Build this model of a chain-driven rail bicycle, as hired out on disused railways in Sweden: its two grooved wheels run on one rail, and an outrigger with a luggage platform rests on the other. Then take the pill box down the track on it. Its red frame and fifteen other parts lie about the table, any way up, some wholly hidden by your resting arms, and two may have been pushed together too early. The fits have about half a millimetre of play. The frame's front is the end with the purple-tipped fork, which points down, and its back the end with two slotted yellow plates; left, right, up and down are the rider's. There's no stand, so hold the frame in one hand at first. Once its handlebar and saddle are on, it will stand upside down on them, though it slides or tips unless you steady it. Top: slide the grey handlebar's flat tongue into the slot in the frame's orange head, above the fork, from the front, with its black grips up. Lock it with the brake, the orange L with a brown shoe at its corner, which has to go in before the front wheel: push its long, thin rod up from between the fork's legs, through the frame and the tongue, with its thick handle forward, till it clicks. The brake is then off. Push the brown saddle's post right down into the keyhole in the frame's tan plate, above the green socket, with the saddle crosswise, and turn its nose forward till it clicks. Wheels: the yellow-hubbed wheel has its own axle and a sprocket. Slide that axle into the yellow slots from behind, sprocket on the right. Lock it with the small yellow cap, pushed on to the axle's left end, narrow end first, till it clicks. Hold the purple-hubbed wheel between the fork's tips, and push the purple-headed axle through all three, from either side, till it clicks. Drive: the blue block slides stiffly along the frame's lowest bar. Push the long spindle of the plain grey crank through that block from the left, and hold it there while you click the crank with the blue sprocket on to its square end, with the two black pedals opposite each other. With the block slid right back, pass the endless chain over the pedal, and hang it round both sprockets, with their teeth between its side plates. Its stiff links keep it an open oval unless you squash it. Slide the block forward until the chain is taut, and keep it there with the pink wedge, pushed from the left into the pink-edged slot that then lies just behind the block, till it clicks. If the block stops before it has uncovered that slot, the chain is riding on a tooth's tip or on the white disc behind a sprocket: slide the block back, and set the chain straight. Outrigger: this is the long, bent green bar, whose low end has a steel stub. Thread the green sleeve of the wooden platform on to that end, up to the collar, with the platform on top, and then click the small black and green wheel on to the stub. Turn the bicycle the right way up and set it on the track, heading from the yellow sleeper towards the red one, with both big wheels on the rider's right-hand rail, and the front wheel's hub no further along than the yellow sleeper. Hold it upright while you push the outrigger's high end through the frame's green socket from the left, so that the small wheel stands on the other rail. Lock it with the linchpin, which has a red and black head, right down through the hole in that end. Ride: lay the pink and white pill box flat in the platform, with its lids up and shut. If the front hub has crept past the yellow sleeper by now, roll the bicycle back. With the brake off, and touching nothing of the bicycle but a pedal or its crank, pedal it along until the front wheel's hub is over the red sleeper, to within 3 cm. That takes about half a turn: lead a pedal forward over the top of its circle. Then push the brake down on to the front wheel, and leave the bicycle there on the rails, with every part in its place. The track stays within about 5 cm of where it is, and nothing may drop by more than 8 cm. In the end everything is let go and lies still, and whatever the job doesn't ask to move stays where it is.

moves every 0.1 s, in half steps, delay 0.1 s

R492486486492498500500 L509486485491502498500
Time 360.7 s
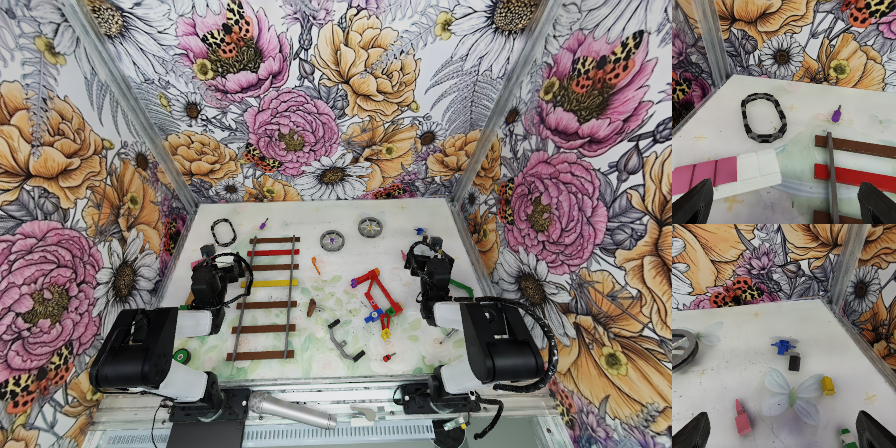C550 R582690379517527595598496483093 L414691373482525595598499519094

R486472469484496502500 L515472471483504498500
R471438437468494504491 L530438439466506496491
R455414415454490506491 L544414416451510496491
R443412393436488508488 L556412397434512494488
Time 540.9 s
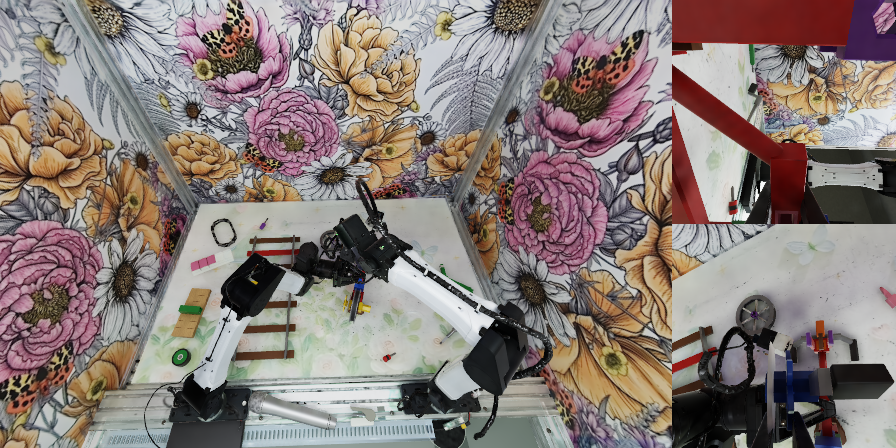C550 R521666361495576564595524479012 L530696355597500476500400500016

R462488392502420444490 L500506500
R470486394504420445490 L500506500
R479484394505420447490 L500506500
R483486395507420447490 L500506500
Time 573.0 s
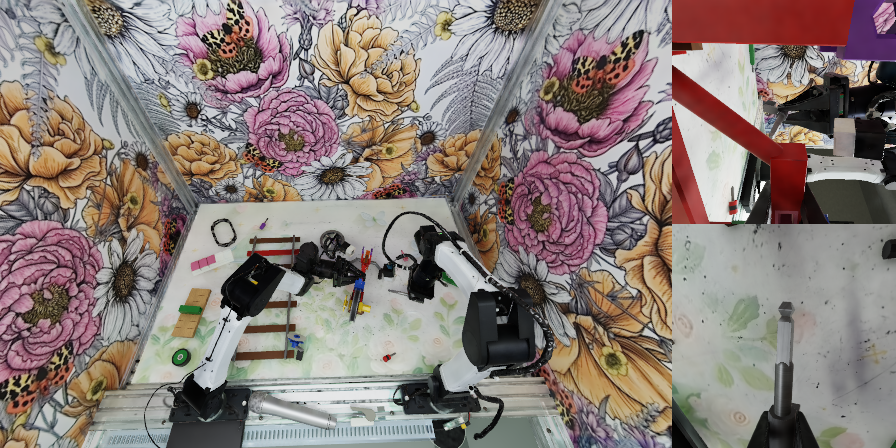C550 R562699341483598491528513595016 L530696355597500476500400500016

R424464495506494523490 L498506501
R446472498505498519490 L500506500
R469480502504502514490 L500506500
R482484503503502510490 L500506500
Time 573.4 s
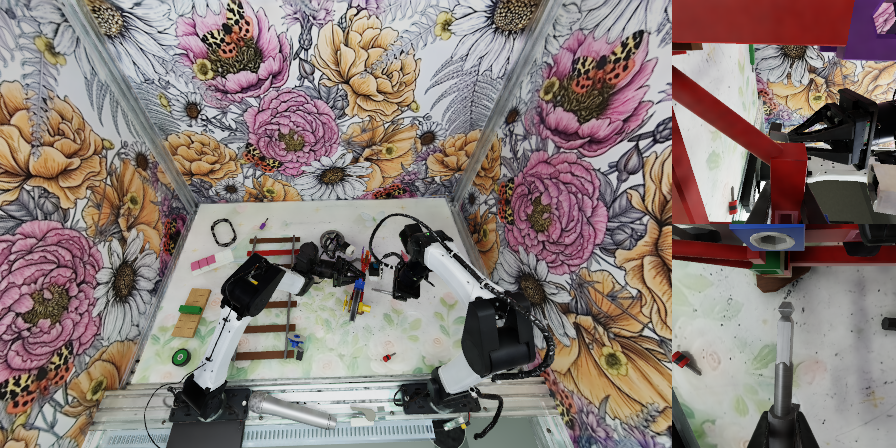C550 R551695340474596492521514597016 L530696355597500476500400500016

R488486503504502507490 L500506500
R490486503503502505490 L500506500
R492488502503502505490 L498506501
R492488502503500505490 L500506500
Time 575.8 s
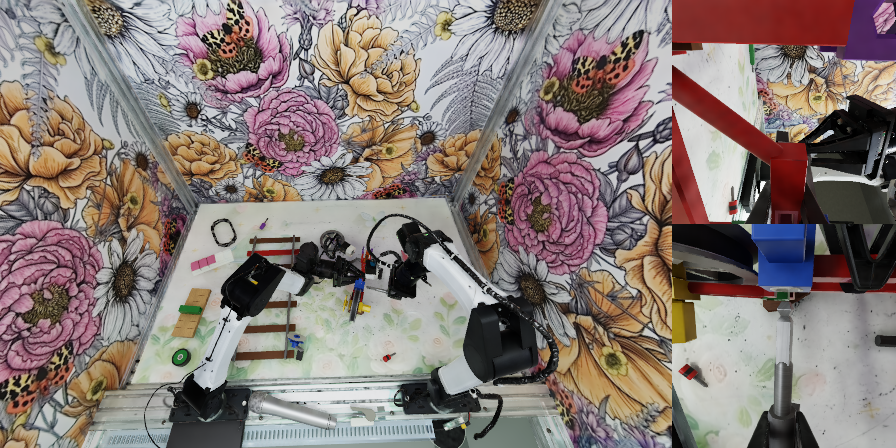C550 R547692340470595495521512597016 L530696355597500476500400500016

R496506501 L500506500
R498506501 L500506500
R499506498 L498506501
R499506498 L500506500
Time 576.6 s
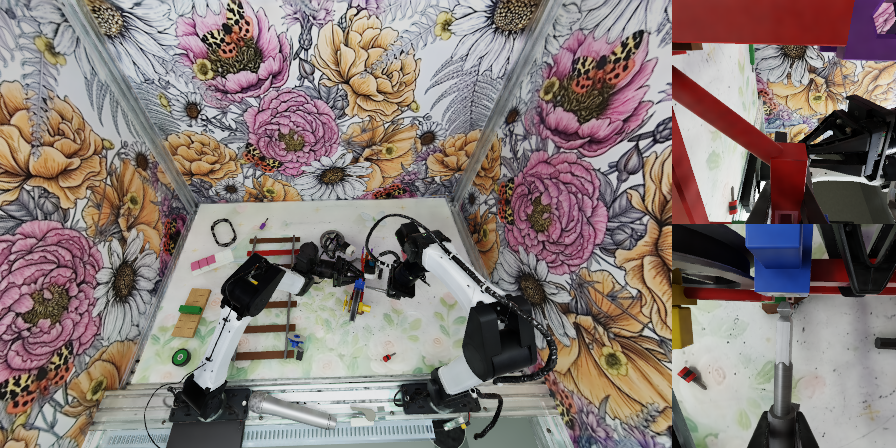C550 R546693340470595495521512597016 L530696355597500476500400500016

L500506500
R501504498 L500506500
R501506498498502501490 L500506500
R501508496 L498506501
R501508496 L498506501
R499506496 L500506500
R498504499 L500506500
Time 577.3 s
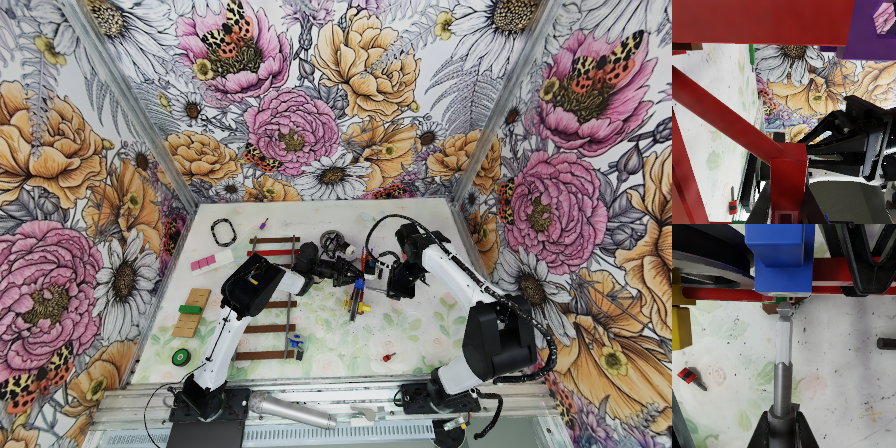C550 R546693340469595494521513597016 L530696355597500476500400500016

R492504500 L500506500
R488504501 L498506501
R486504502 L500506500
R486500504 L500506500
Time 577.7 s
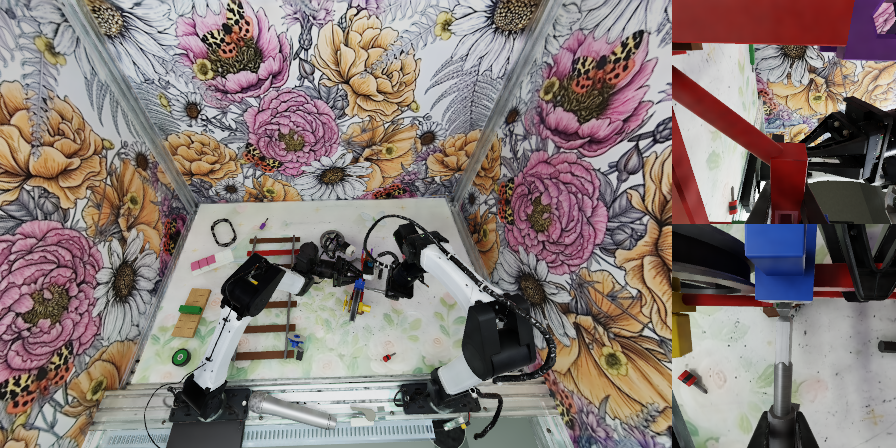C550 R545694340469595494521513597016 L530696355597500476500400500016

R490500503 L500506500
R491500504 L500506500
R491500504 L500506500
R491500504 L500506500
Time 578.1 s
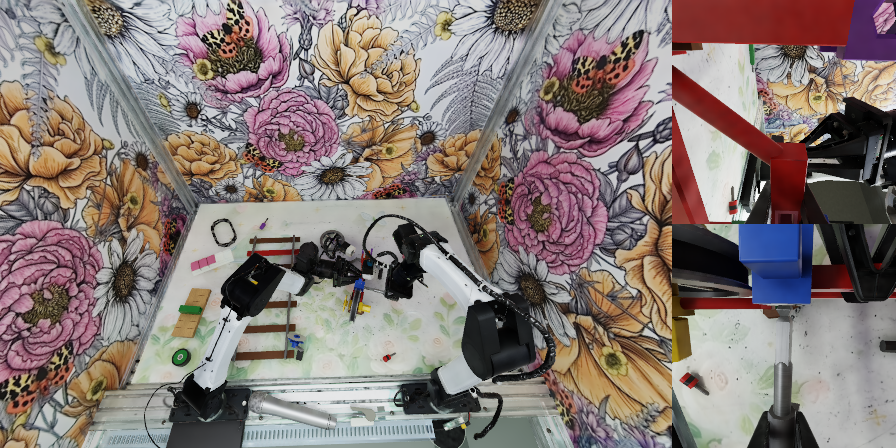C550 R545694340469595494523514596016 L530696355597500476500400500016

R491500504 L500506500
R491500504 L498506501
R491500504 L500506500
R494500502 L500506500
R494500502 L500506500
R494500502 L500506500
R502498499 L500506500
R508498498 L500506500
R515498496 L500506500
R521498494 L500506500
R527496493 L500506500
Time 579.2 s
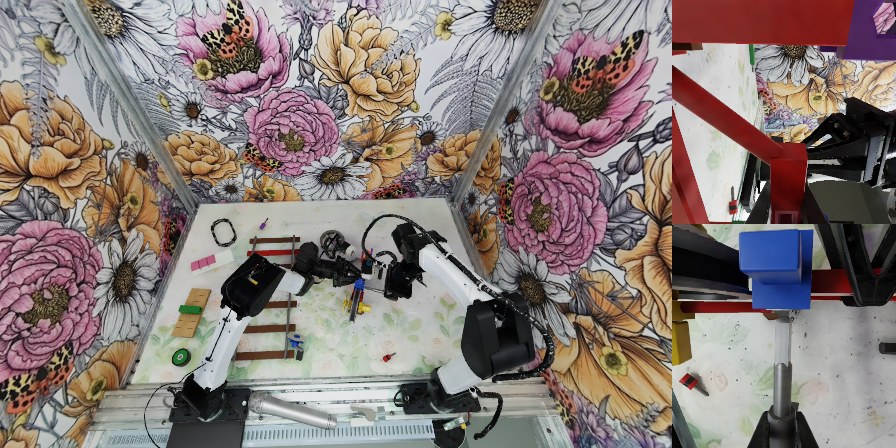C550 R545694340470595494522513597015 L530696355597500476500400500016

R525496492 L500506500
R524496490 L500506500
R524496488 L500506500
R521496486 L498506501
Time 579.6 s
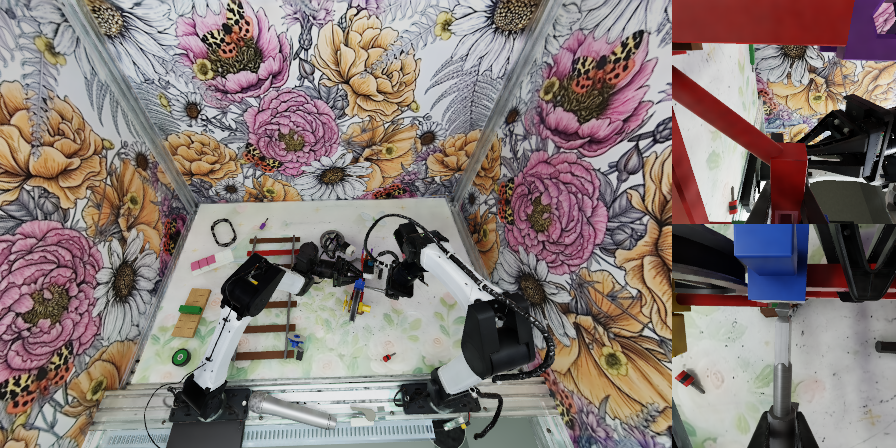C550 R546694341469595494521513597015 L530696355597500476500400500016

R519496487 L500506500
R513496488 L500506500
R510496489 L500506500
R504494491 L500506500
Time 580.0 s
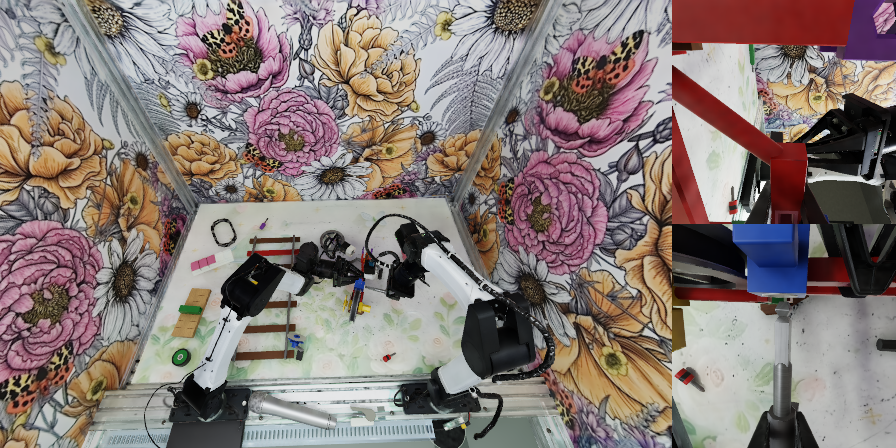C550 R546694341469595494521513597015 L530696355597500476500400500016

R500494494 L500506500
R500494494 L500506500
R503494495 L500506500
R503494495 L500506500
R503494495 L500506500
R503494495 L500506500
R503494495 L500506500
R503494495 L500506500
R503494497 L500506500
R503498497 L500506500
L500506500
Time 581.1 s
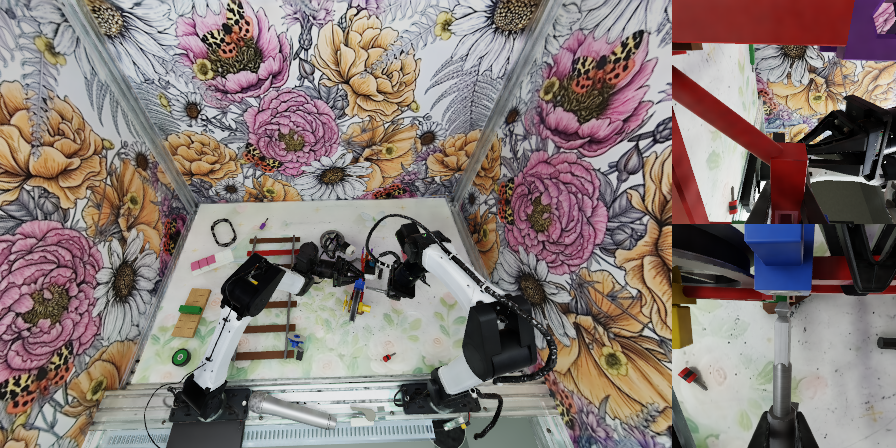C550 R547693340469595494521513597015 L530696355597500476500400500016

L500506500
L500506500
R498502501 L500506500
R494500502 L500506500
R488500503 L500506500
R485500504 L500506500
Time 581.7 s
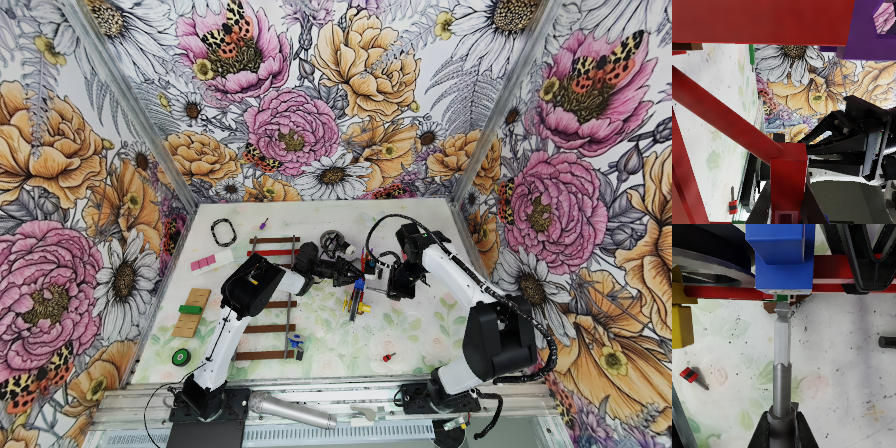C550 R547693340469595494522513597015 L530696355597500476500400500016

R485500506 L500506500
R486500508 L500506500
R487500512 L500506500
R488500511 L500506500
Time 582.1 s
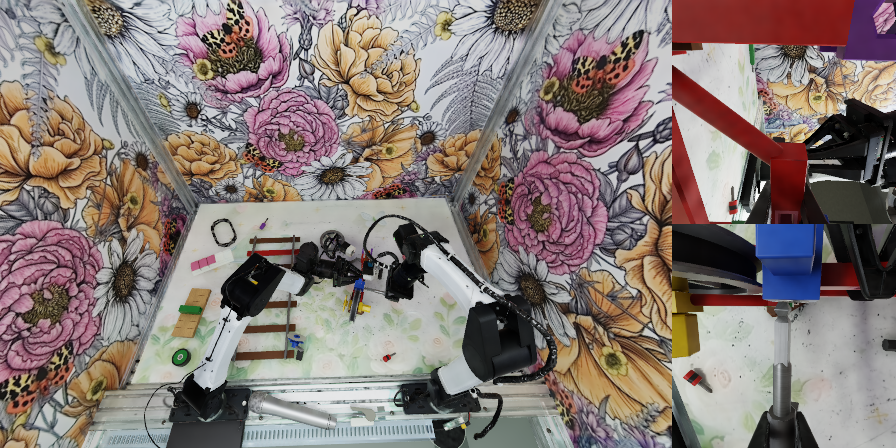C550 R545693339469595493522514596015 L530696355597500476500400500016

R488500511 L500506500
R489500513 L500506500
R491500513 L500506500
R491500513 L500506500
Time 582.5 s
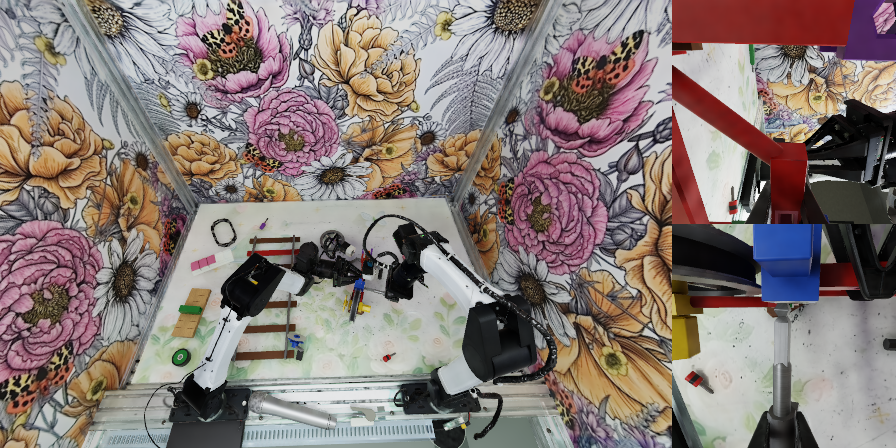C550 R545693339470595493523514596015 L530696355597500476500400500016

R491500513 L500506500
R490500511 L500506500
R494498508 L500506500
R497498503 L500506500
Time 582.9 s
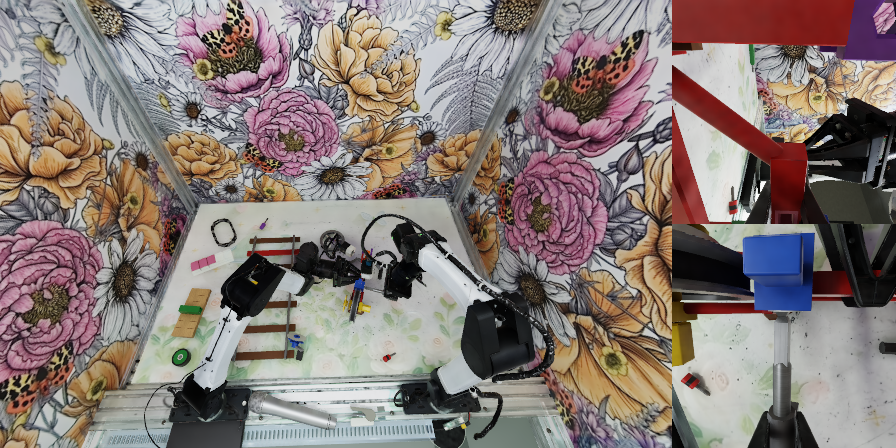C550 R544693340470595494522513597015 L530696355597500476500400500016

L500506500
L500506500
L500506500
R494500502499500504490 L500506500
R488502503500500506490 L500506500
R478500504499504504490 L500506500
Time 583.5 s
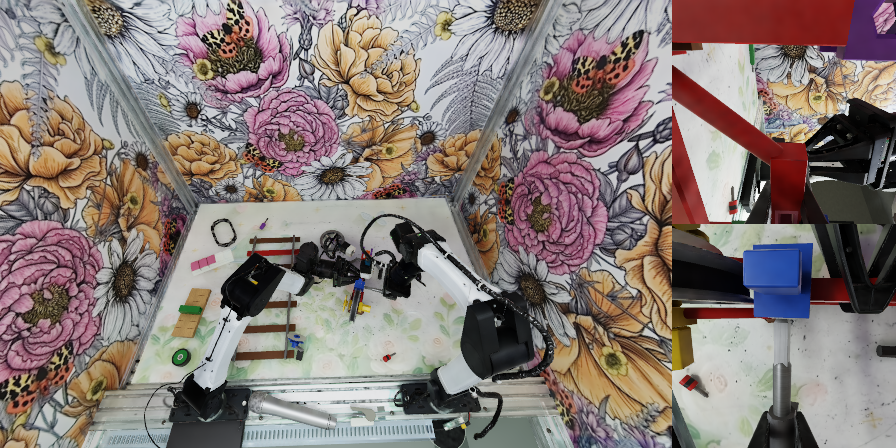C550 R544693341470595494522513597015 L530696355597500476500400500016

R472496505499506502490 L500506500
R469494506498504499490 L500506500
R471492508497500497490 L500506500
R477496508499496498490 L500506500
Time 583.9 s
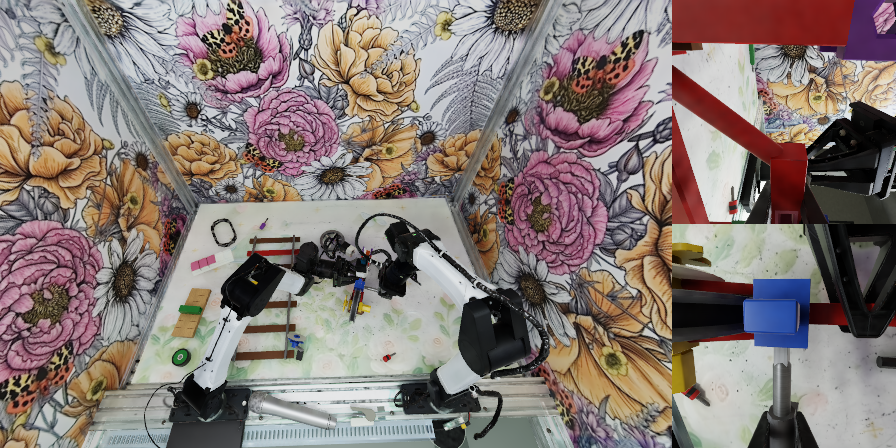C550 R540693342469595494522514597015 L530696355597500476500400500016

R486498508501494502490 L500506500
R490498503502498508490 L500506500
R489498499503502510490 L500506500
R487494497503504510490 L500506500
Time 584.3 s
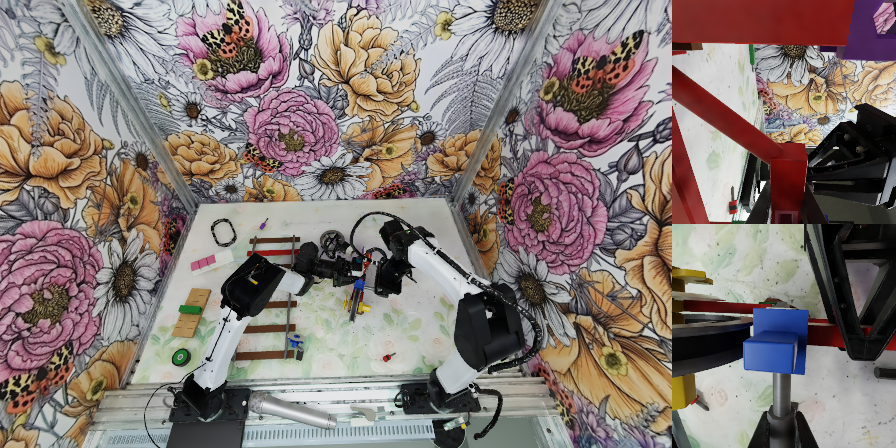C550 R538693343469595493520514597015 L530696355597500476500400500016

R484492496502508506490 L500506500
R485490500501506502490 L500506500
R485488504500504500490 L500506500
R479490506502498501490 L500506500
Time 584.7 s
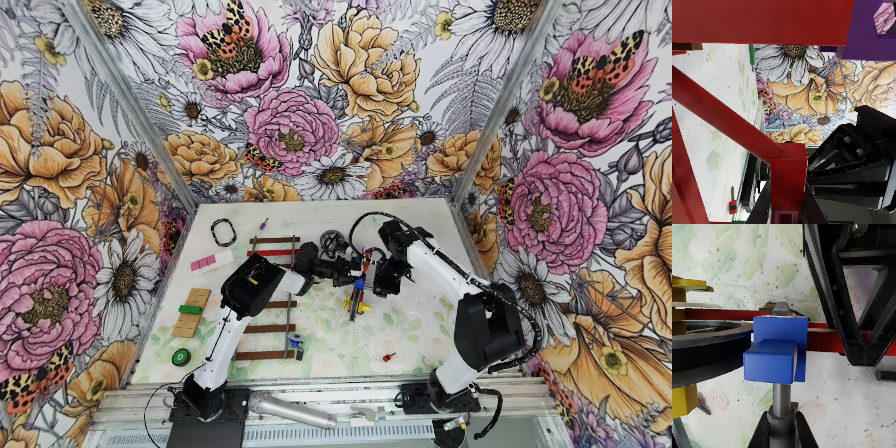C550 R537693343469595493522514597015 L530696355597500476500400500016

R471492509503494503490 L500506500
R467492509504496507490 L500506500
R465492509505498511490 L500506500
R465492507503504512490 L500506500
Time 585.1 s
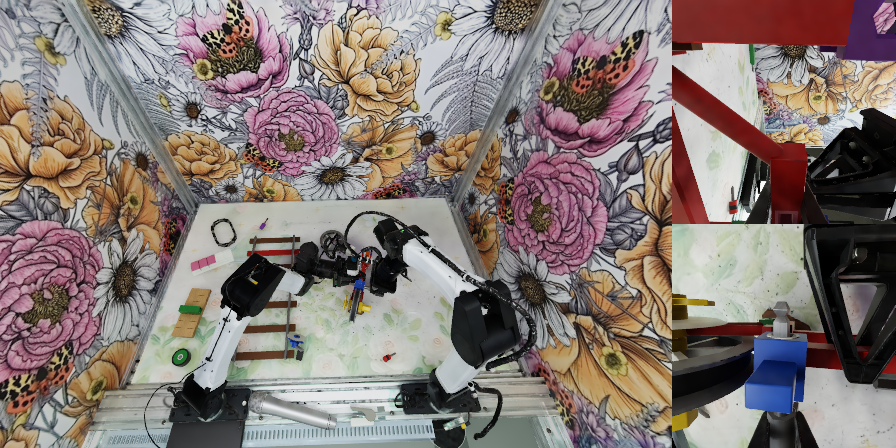C550 R534693343469595493520514597015 L530696355597500476500400500016

R460492506503508510490 L500506500
R456490507504502514490 L500506500
R457488509507496519490 L500506500
R461488508506498515490 L500506500
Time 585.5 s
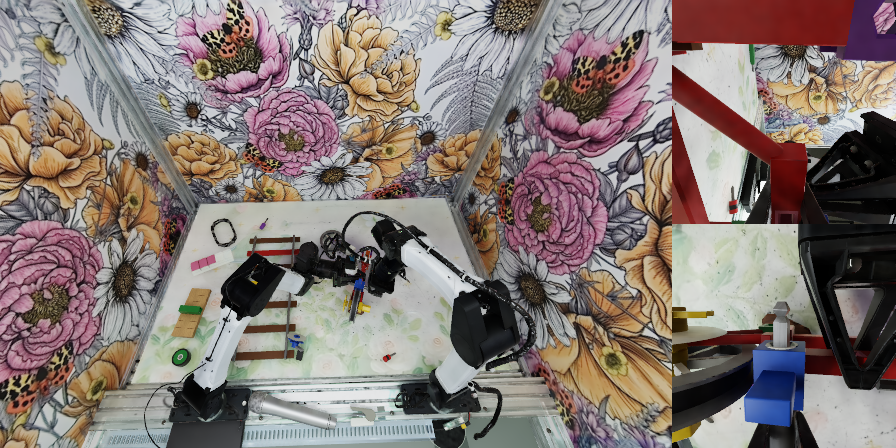C550 R533693343469595493523514596015 L530696355597500476500400500016

R461488508503502512490 L500506500
R476492504502500506490 L500506500
R490498503500496500490 L500506500
R494498502 L500506500
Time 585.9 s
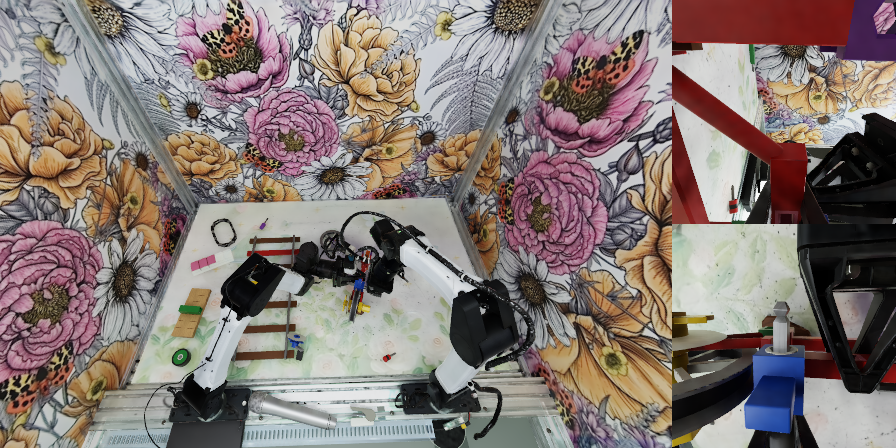C550 R532693344470595493524515596015 L530696355597500476500400500016

R494498500 L500506500
R496498499 L501506502
R494498502 L501506502
R494498502 L499506502
R494498502 L500506500
R496498501 L500506500
R496498501 L500506500
R496498499 L498506501
R496498499 L500506500
L500506500
R496498499 L500506500
L499506502
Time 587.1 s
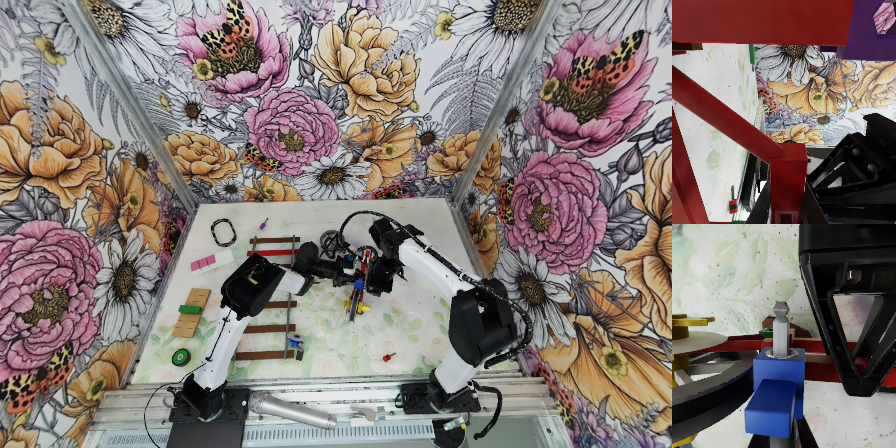C550 R532693344470595493523515596015 L530696355597500476500400500016

L499506502
L500506500
L500506500
R498502501 L500506500
R500504500 L500506500
R502504501501502502490 L500506500
R504508501 L500506500
R495504505502502506490 L504506499
R486500510504500509490 L507506494
R474498513506500515490 L511506493
R463494518510498522490 L513506493497498503490
R461494516507502521490 L513506493
R458492515506504517490 L513504493
R459494517507502521490 L513504493
R459494519510498524490 L513504493
R461494516507500521490 L513504493
R460492514506504517490 L513504493
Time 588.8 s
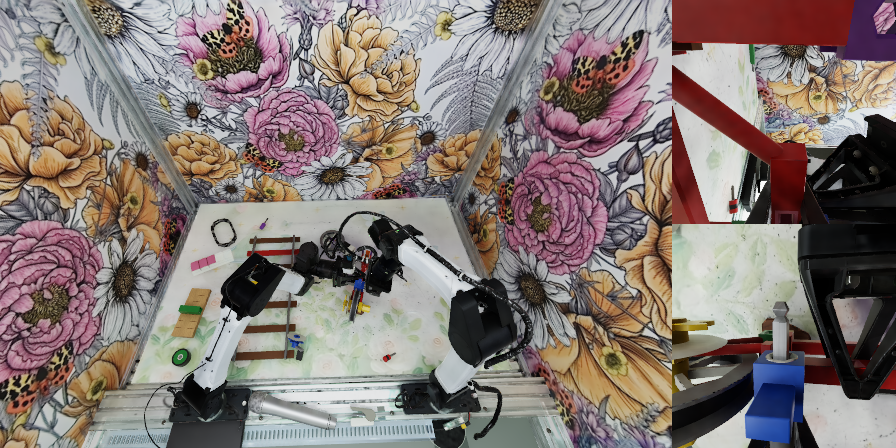C550 R532693344470595493523514596015 L530696355597500476500400500016

R463490516505502513490 L513504493
R463490518504498509490 L513504493
R465490517505496513490 L513504493
R467492517507496519490 L513504493
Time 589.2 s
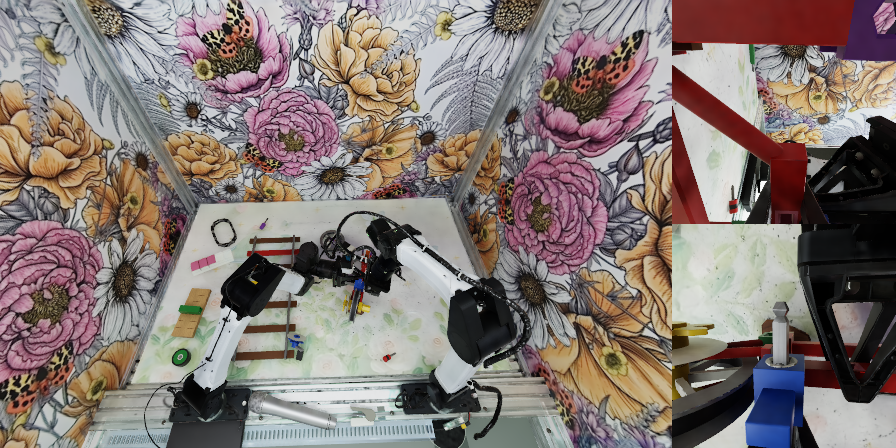C550 R531693344471595493523515596015 L530696355597500476500400500016

R486500510505500513490 L504504499
R504508501501502504490 L495506505
R504508501 L495506505
R502508501 L497504505
R502508501 L500506500
R502508501 L500506500
R502508501 L500506500
R502508501 L500504500
R502508501 L500506500
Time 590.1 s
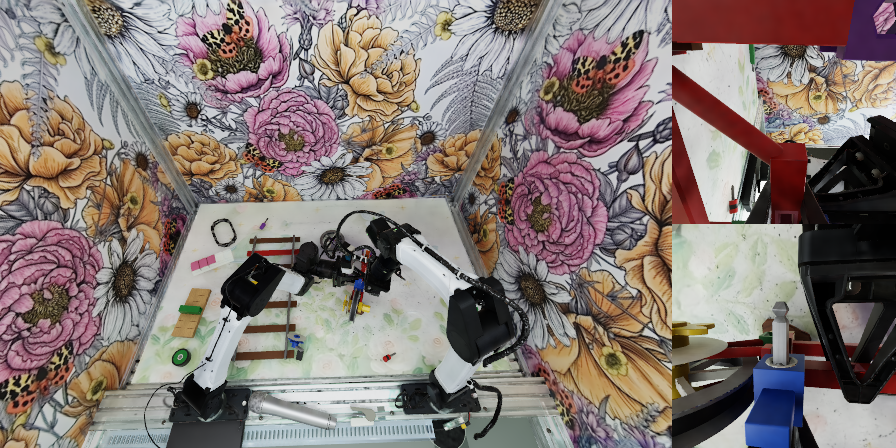C550 R531693344471595492523515596015 L530696355597500476500400500016

R502506501 L500506500
R502506501 L500506500
R502506501 L500506500
R506500500500500500524 L500504500
R512494499499500498524 L500504500
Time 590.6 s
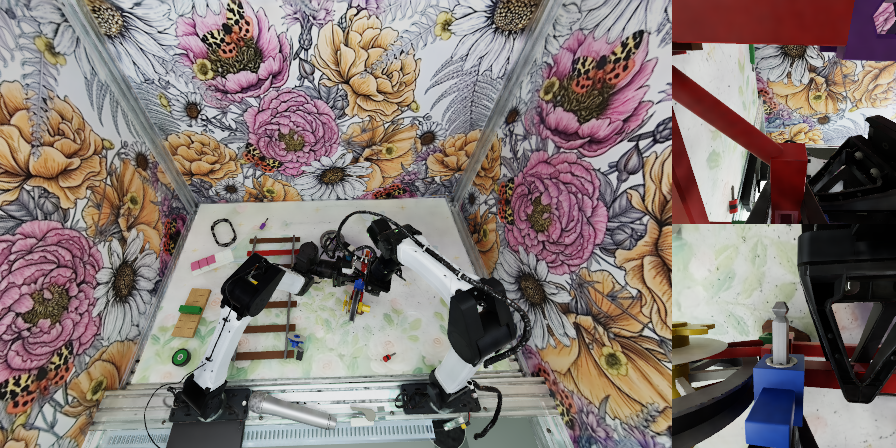C550 R531693344470595493523515596016 L530696355597500476500400500016

R512494499499500498520 L500506500
R522498496498504492500 L500506500
R518504499497504490500 L500504500
R516508498499506488500 L500506500
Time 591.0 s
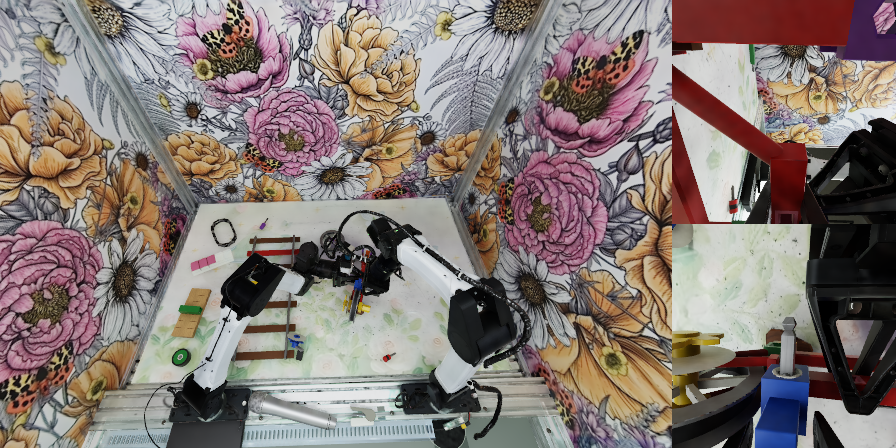C550 R529692344466594492520515597038 L530696355597500476500400500016

R518508499499506488500 L500504500
R520508497497506488500 L500506500
R522508496496506486500 L500504500
R523510494495506487500 L500506500
